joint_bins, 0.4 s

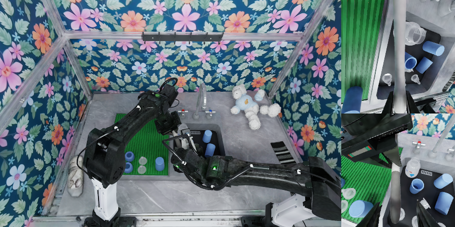R joints 69 89 62 -21 44 37, 249 24 193, 81 21 -54, 27 -96 1, 51. L joints -30 108 99 -64 15 -48, 342 59 171, 9 -35 -93, 26 -89 36, 17. Camera -116 86 856, 63 -2 -77, -1 -100 1

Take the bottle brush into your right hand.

128 128 128 128 128 128 132 128 128 129 127 128 128 7
